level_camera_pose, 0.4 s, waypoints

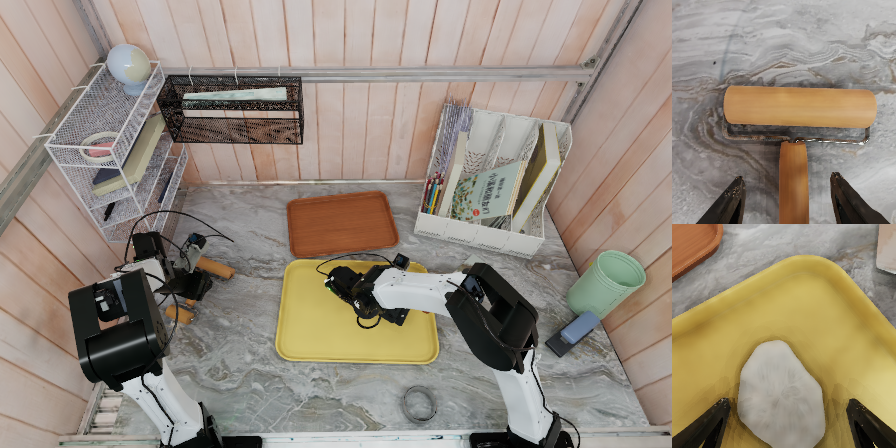R 133 854 459, 38 77 52, 82 -2 -57, 84. L -348 847 499, 16 86 48, 94 1 -34, 61. Camera 880, 0 78 63, 100 0 0
R533713365538577552582498443084 L413712375516586548594501466061

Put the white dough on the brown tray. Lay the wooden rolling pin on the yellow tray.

R532716366536577553582501443083 L414715373517587547594500466061
